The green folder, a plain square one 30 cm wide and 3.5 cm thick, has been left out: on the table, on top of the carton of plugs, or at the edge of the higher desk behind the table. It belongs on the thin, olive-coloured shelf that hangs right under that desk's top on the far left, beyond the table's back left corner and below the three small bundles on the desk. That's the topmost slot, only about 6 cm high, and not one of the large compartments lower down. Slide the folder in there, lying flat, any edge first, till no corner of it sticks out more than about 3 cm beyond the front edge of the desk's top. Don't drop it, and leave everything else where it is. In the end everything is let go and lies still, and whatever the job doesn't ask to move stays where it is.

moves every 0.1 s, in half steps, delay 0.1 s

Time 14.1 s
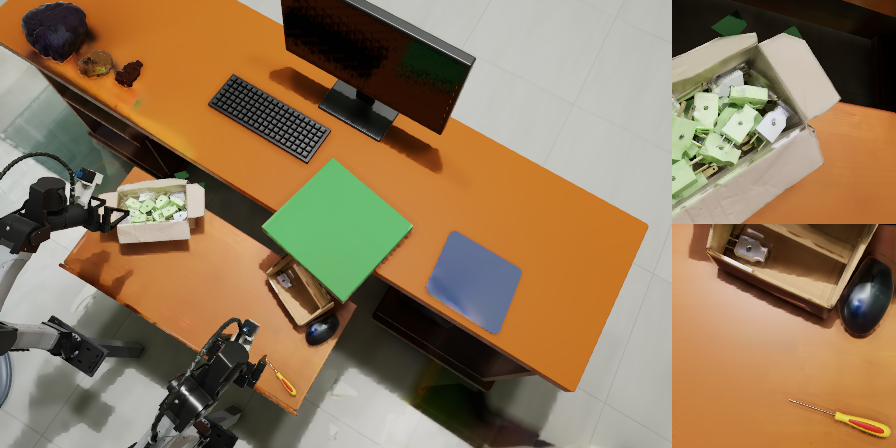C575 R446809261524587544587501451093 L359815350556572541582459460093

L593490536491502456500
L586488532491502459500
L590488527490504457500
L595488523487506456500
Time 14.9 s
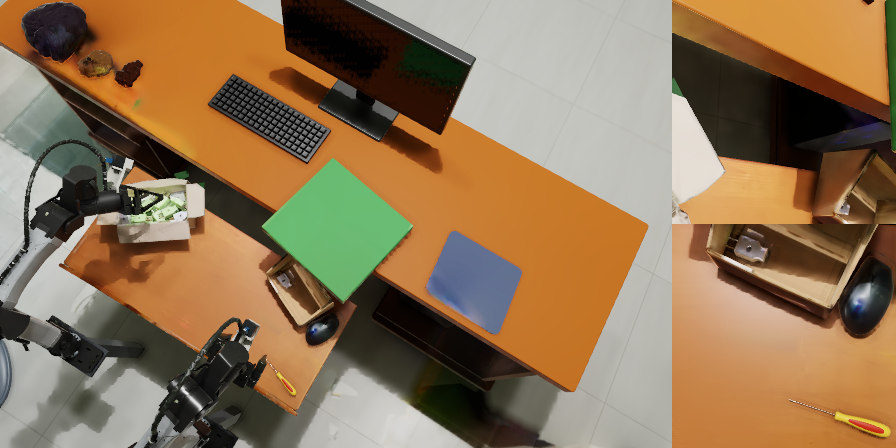C575 R446809261524587544587501451093 L383816358579553533562428467093

L586490505484514463500
L591488502482516459500
L577486499485514465500
L583490493483518466500
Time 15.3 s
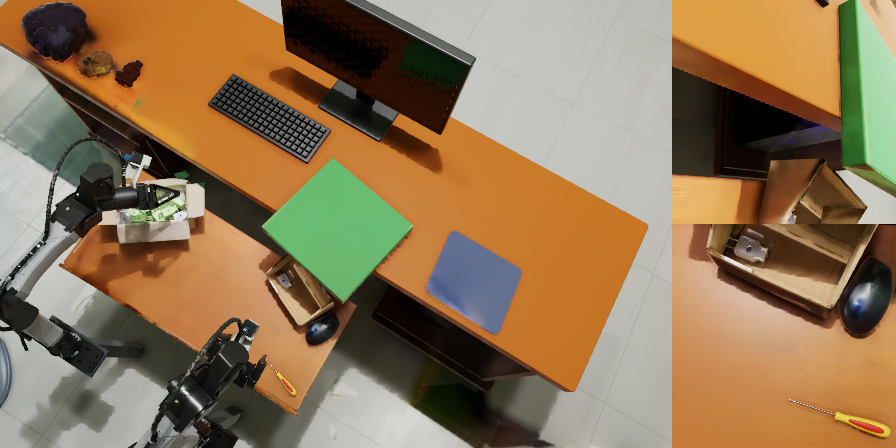C575 R446809261524587544587501451093 L393818360586544526550418472093

L587488488481520465500
L575490488484518470500
L579492484481522469500
L584486480482524467500
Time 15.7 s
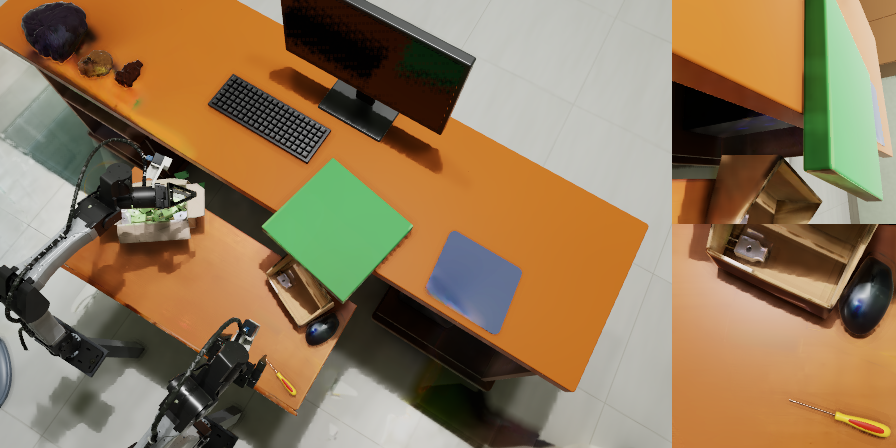C575 R446809261524587544587501451093 L404821358592535515538410479093

L572478483485522469500
L577482476484524470500
L579484472482526471500
L571480474488524472500
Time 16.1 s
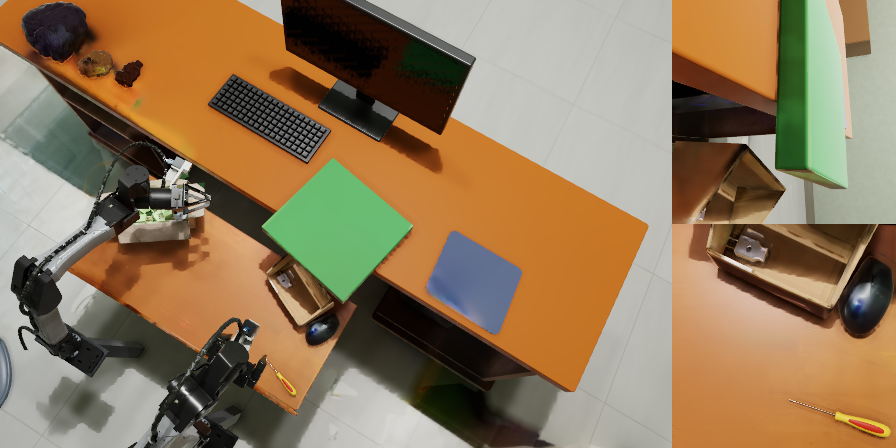C575 R446809261524587544587501451093 L416824356597524503524404489093

L575490470485526476500
L576496467484526477500
L577496469486526478500
L557492474491522482500
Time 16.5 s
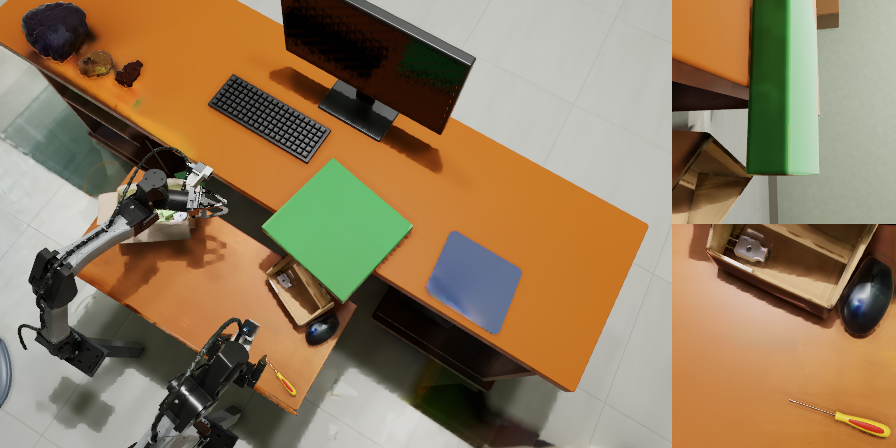C575 R446809261524587544587501451093 L427827352598516492516401496093

L548492479494518487500
L542486488497514488500
L543486490500512488500
L539496490499510491500
